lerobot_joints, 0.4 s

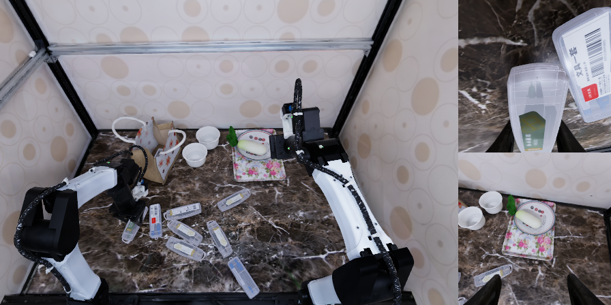R joints 10 81 86 -46 1 0, 393 -236 303, 74 12 -66, 17 -99 1, 71. L joints -8 102 65 -62 2 8, 266 264 42, -15 -2 -99, -25 -97 6, 42. Camera -137 -69 882, 65 0 -76, -1 -100 0
{"right_j1.pos": 9.9, "right_j2.pos": 81.1, "right_j3.pos": 86.0, "right_j4.pos": -46.4, "right_j5.pos": 1.2, "right_j6.pos": -0.3, "right_grip.pos": 75, "left_j1.pos": -8.2, "left_j2.pos": 102.2, "left_j3.pos": 64.9, "left_j4.pos": -61.8, "left_j5.pos": 2.4, "left_j6.pos": 7.8, "left_grip.pos": 44}

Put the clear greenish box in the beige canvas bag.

{"right_j1.pos": 9.9, "right_j2.pos": 81.1, "right_j3.pos": 86.0, "right_j4.pos": -46.4, "right_j5.pos": 1.2, "right_j6.pos": -0.3, "right_grip.pos": 76, "left_j1.pos": -5.3, "left_j2.pos": 103.5, "left_j3.pos": 92.9, "left_j4.pos": -71.1, "left_j5.pos": 5.0, "left_j6.pos": 5.5, "left_grip.pos": 16}
